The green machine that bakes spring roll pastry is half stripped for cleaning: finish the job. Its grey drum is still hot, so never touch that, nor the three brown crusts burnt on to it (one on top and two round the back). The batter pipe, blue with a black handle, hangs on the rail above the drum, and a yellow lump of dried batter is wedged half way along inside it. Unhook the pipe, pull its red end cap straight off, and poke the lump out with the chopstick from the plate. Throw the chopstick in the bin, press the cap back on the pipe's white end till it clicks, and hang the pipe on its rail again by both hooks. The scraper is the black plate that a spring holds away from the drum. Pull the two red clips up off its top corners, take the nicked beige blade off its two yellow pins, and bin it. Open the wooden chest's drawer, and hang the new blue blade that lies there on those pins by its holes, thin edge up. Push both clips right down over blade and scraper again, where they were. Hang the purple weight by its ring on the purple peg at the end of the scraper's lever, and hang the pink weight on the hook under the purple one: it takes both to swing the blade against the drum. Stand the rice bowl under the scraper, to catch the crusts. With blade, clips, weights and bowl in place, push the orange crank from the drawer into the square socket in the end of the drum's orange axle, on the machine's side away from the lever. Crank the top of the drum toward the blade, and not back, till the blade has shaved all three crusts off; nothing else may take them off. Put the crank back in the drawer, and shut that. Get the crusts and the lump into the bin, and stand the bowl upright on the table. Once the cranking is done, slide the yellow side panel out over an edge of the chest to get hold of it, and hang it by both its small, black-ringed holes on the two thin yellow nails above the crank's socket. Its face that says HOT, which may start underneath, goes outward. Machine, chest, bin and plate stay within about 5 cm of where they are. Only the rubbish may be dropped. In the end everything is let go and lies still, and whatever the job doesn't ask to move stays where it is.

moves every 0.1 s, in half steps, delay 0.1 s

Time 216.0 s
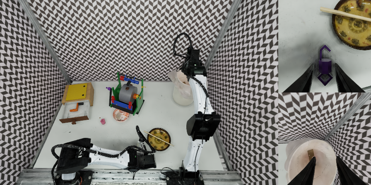C551 R580638411546551573587456476050 L494718306514585550596499474052

L504502504
L504502504
L503502504
L503502504
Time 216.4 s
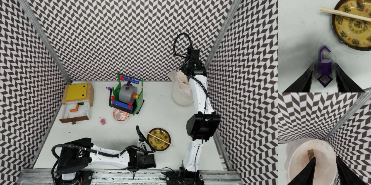C551 R580638411546551573587456476050 L494719306515585550596499474052

hold
hold
hold
hold
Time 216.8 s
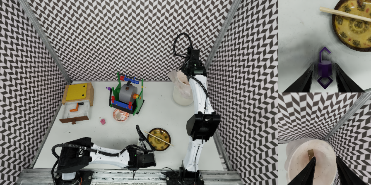C551 R580638411546551573587456476050 L494719307515586549596498473052

L501498498500502500460
L500498500500502500460
L500498500500500500467
L500498500500500500474
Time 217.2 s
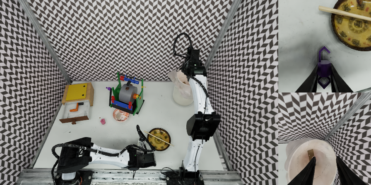C551 R580638411546551573587456476050 L494719306515586549596498472028

L500498500500500500474
L500498500500500500474
L497468501
L496438503
L469412522501502503490
L449388544502504501490
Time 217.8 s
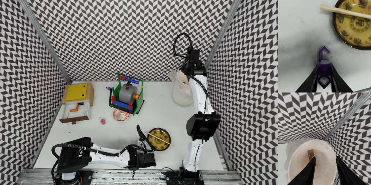C551 R580638411546551573587456476050 L493718306513587548596501472028

L427378564502506501490
L409390571503508504490
L406422558501510512490
L412446546499512515490
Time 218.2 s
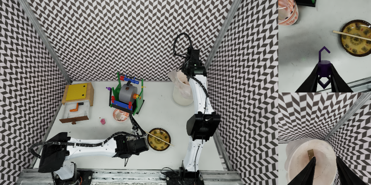C551 R580638411546551573587456476050 L483701317514586548596500473028

L424454540497512514490
L448466523497510510490
L446466527498508508490
L444468532497508510490
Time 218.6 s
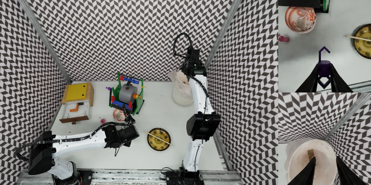C551 R580638411546551573587456476050 L470696325508588546595507471028

L433464540496506512490
L448468532498504508490
L449470530498506508490
L449468535496506507490
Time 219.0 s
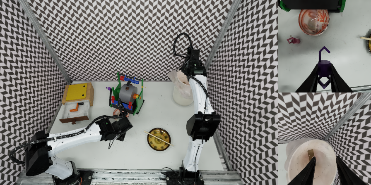C551 R580638411546551573587456476050 L461695331501590543595513471028

L439466546496504509490
L454464538
L459460538499506502490
L458460539496508503490
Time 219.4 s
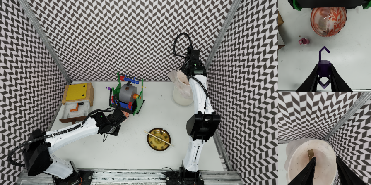C551 R580638411546551573587456476050 L451695337494592538594518471028

L444460550496506504490
L457462541
L459468538496506503490
L456472538494506504490
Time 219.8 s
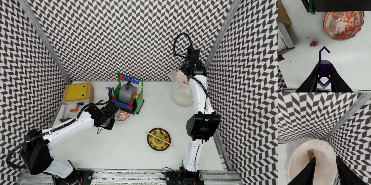C551 R580638411546551573587456476050 L441692343490593534593521470028

L444470550491506504490
L460474540496504504490
L460478536494506504490
L456480538492508503490
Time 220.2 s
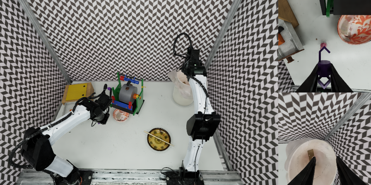C551 R580638411546551573587456476050 L432691350487595529593522470028

L444476550490506502490
L454478542493504501490
L462494535487506503490
L462512532480508504490
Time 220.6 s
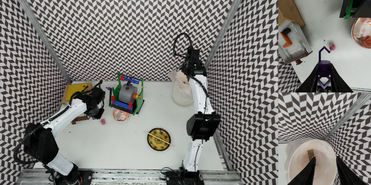C551 R580638411546551573587456476050 L423690357485596523593522470028

L461520534479506503490
L470538525478504504490
L489542508478506504490
L504542502480506504490
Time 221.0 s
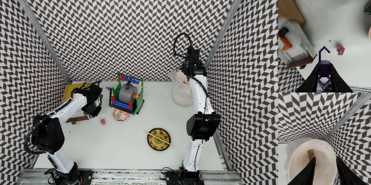C551 R580638411546551573587456476050 L416697361482598512592521467028

L509534500483504503490
L512522499493502501490
L514512498
L514502498
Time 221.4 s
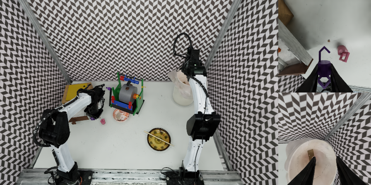C551 R580638411546551573587456476050 L416705360480598502591520464028

L514506494
L513508493
L513510493
L514510494
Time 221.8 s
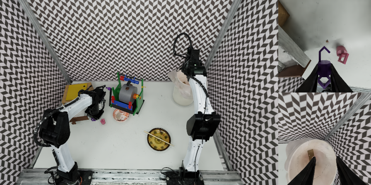C551 R580638411546551573587456476050 L417707359479598502591520463028

L516510495
L515506496
L512500499
L511496501
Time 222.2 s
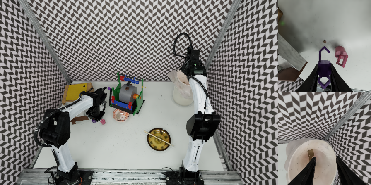C551 R580638411546551573587456476050 L418709358479598502590520462028

L509494500
L507494499
L508494497
L506494496
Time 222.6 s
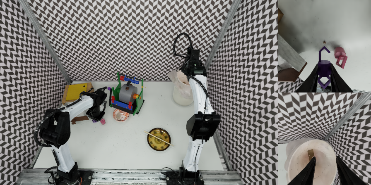C551 R580638411546551573587456476050 L419709358480598503591520463028

L505494498
L503494499
L501492503
L501492503
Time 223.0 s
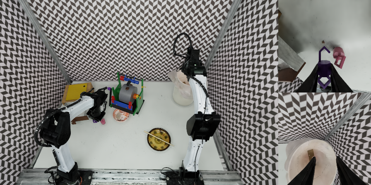C551 R580638411546551573587456476050 L419709358480598502591520463028

L501492503
L501492503
L501494503
hold
hold
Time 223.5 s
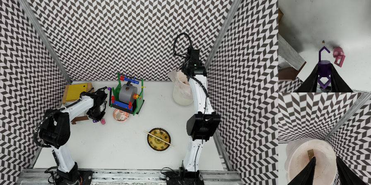C551 R580638411546551573587456476050 L419709358480598503591520463028

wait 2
L504496491
L512492481
L513490479
L509494478
L501500480
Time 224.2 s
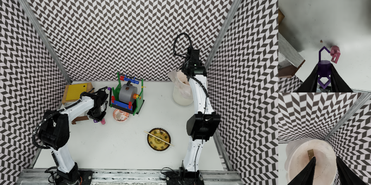C551 R580638411546551573587456476050 L422707357481598506591520463028

L496506482495498502490
L500506478494498504490
L504506475495498502490
L507504472
